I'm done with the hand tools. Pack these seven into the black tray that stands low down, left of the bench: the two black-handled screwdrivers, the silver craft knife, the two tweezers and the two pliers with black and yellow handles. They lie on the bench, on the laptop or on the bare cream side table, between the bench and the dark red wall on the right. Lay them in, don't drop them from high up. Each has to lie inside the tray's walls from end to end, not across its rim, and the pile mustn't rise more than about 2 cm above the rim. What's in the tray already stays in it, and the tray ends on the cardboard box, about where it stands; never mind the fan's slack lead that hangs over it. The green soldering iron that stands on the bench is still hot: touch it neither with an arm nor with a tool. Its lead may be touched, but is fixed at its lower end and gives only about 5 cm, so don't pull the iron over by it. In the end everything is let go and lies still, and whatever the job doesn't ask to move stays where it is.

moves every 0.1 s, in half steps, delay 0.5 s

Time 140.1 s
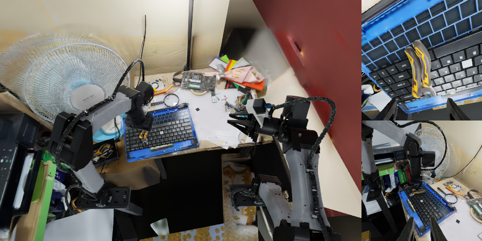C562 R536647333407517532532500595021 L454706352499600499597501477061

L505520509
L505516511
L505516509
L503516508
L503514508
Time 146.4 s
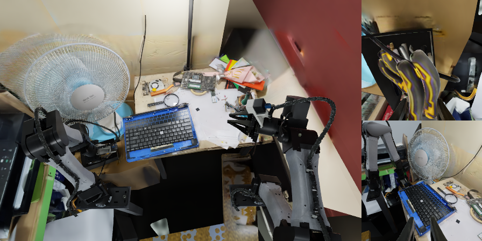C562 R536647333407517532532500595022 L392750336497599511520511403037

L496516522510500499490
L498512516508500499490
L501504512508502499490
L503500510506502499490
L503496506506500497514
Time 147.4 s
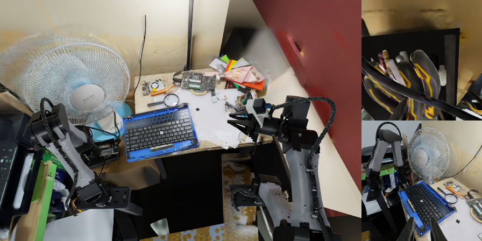C562 R536647333407517532532500595022 L390760340495599514520515403039

L502488498
L502480498
L500462500
L498446502
L497438494500498500500
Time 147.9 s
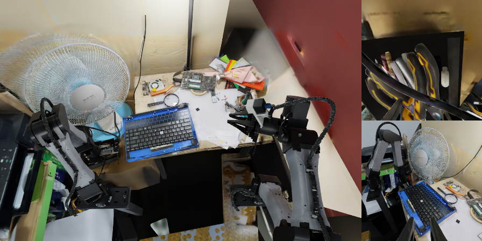C562 R536647333407517532532500595022 L391760341496599516520516403048

L498440484498494500500
L493444471496486498500
L487446467494480497500
L485444466496474498500
L487446467496474498500
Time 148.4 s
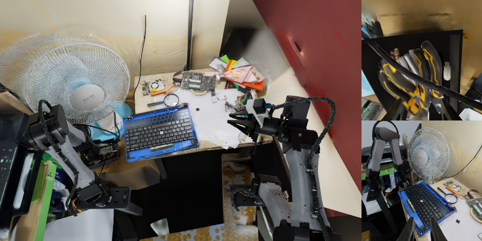C562 R536647333407517532532500595022 L390754343496598519519519404048

L491452469496476498500
L493460473496478498500
L496476478494484497500
L500488482494490499500
L499494486494494499500
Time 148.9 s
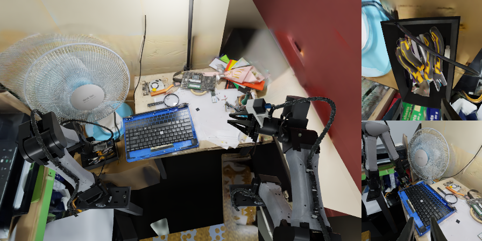C562 R536647333407517532532500595022 L387742340493598521529522407048

L497494490496494502500
L497494494
L495494493
L494492495
L494494497
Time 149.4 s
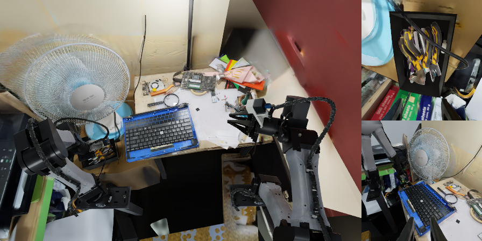C562 R536647333407517532532500595022 L386738338493598519536520409048

L496496500
hold
hold
hold
hold
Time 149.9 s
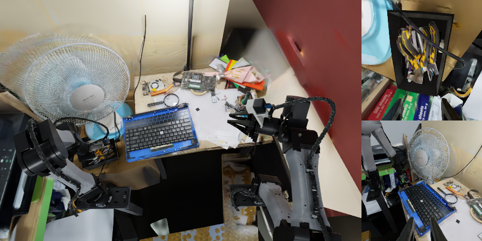C562 R536647333407517532532500595022 L386738337493598518538519410048

hold
hold
hold
hold
hold
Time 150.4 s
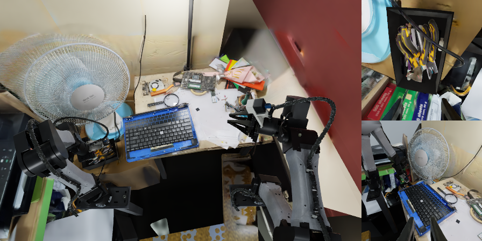C562 R536647333407517532532500595022 L386738336492598517539519410048

hold
hold
hold
hold
hold
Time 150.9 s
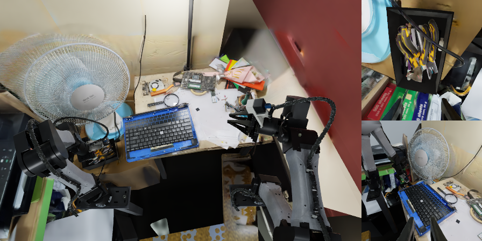C562 R536647333407517532532500595022 L386738336492598517539519410048

hold
hold
hold
hold
hold
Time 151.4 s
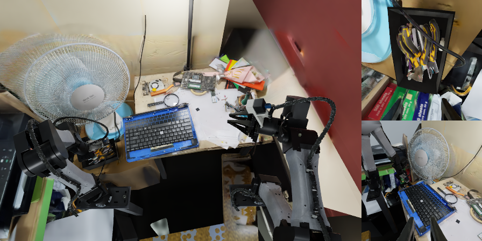C562 R536647333407517532532500595022 L385737337492598517539519410048

done
